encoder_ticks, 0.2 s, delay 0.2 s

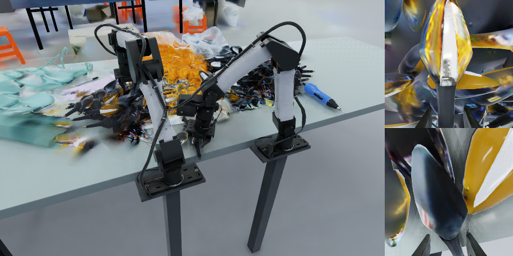R joints 72 102 62 -42 8 101, 124 85 26, 16 10 -98, -48 -86 -17, 39. L joints 5 125 119 -74 2 8, 462 261 133, 19 -2 -98, -6 -100 1, 34. Camera -594 414 678, 74 -32 -59, -39 -92 1
2871,3212,2751,1575,2137,3199,39,2102,3466,3400,1205,2076,2137,34

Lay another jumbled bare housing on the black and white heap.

2870,3220,2721,1588,2135,3199,40,2106,3412,3476,1122,2075,2140,34
